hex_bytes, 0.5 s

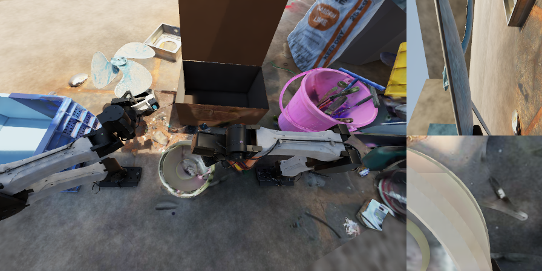R 47 531 138, -22 97 14, 88 14 45, 12. L -284 436 367, -20 4 98, 7 100 -3, 1. Camera 710, 4 92 39, 100 -5 0

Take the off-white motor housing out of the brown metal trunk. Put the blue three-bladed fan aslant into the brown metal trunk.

76477EAAB6B57E07CFFFF80280180380680080CFFF
